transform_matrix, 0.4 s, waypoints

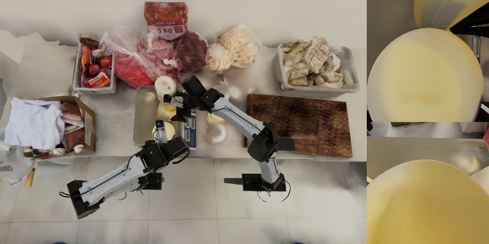R 326 148 165, -1 70 -71, 100 -1 -2, 94. L 168 180 181, 49 6 -87, 12 -99 0, 95. Camera 16 89 954, 30 1 -95, 1 -100 -1
right matrix: 0.020 1.000 -0.013 0.326 0.712 -0.005 0.702 0.148 0.702 -0.023 -0.712 0.165; gripper: 0.094
left matrix: 0.861 0.123 0.494 0.168 0.107 -0.992 0.062 0.180 0.498 -0.001 -0.867 0.181; gripper: 0.095

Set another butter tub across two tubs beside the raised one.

right matrix: 0.036 0.986 0.164 0.348 0.608 -0.152 0.779 0.028 0.793 0.072 -0.605 0.235; gripper: 0.078
left matrix: 0.863 0.105 0.495 0.182 0.088 -0.994 0.057 0.180 0.498 -0.006 -0.867 0.163
